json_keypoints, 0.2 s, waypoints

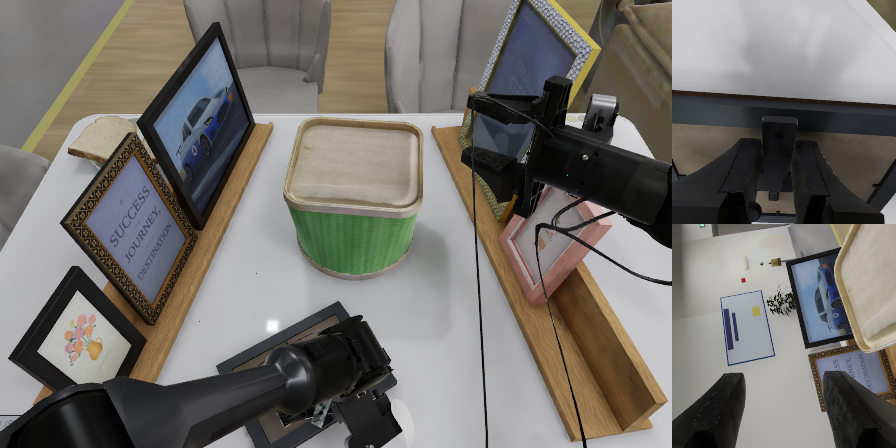R 455 -150 353, 69 71 -13, -20 1 -98, 48. L 284 23 38, 21 13 -97, -53 85 0, 17. Camera 3 6 706, 67 1 -75, 0 -100 -1
{"right": {"points": [372.9, -236.2, 369.3, 462.2, -150.8, 386.8, 448.6, -150.1, 320.1]}, "left": {"points": [258.2, 6.6, 154.2, 274.2, 38.3, 38.1, 293.5, 7.1, 38.1]}}

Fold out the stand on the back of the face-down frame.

{"right": {"points": [372.8, -236.2, 369.2, 462.1, -151.0, 386.9, 448.5, -150.1, 320.1]}, "left": {"points": [278.9, 9.6, 169.9, 282.8, 25.4, 50.6, 296.2, 10.5, 50.7]}}
